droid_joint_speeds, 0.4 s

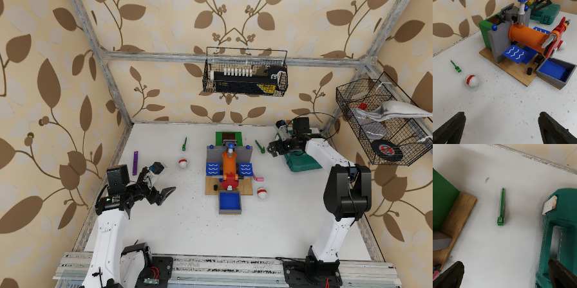R joints 4 112 88 -32 -14 -16, 498 -232 120, 53 28 -80, 42 -91 -4, 93. L joints 14 50 38 -34 48 44, 256 242 192, 64 -59 -49, -72 -69 -9, 85. Camera -128 51 879, 64 1 -77, 3 -100 1

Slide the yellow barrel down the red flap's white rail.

[-0.23, 0.18, -0.09, 0.63, 0.01, 0.17, 0.00, 0.38, 0.20, 0.14, 0.02, 0.09, -0.02, 0.08]
